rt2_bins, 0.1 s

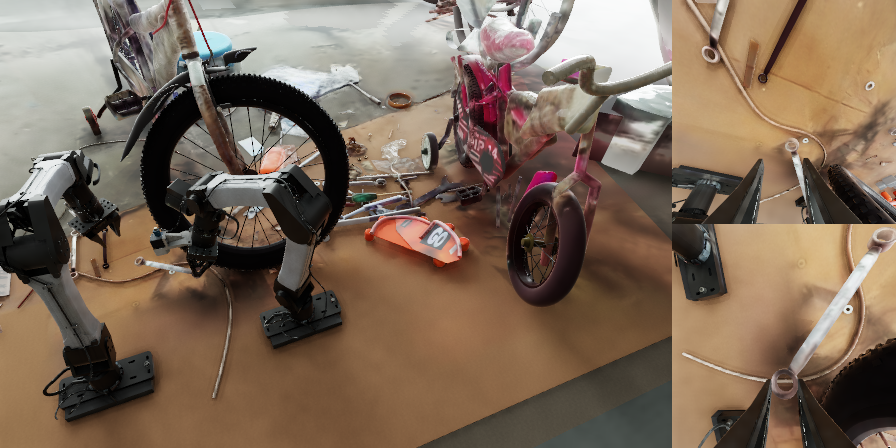R 156 -20 113, -9 36 -93, 97 -17 -16, 28. L 322 171 134, 0 -10 -100, 53 -84 8, 41. Camera -598 -82 989, 64 -26 -73, -37 -93 0

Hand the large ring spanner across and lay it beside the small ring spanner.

0 130 137 126 130 132 123 255 127 125 127 129 130 128 143
